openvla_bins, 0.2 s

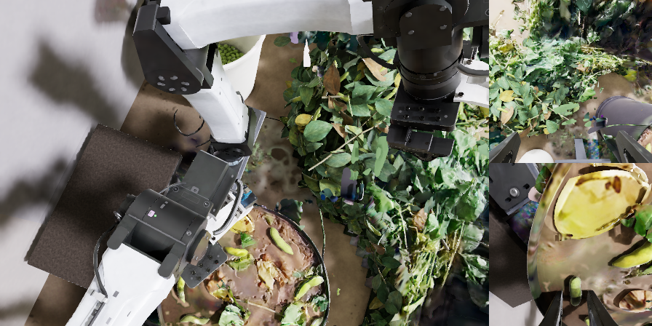R -78 136 618, 0 29 96, 64 74 -22, 26. L 242 -53 499, 43 39 81, -36 90 -25, 95. Camera 962, -1 -27 -96

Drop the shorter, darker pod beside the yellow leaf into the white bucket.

128 128 128 128 128 128 69 128 128 128 128 128 128 255
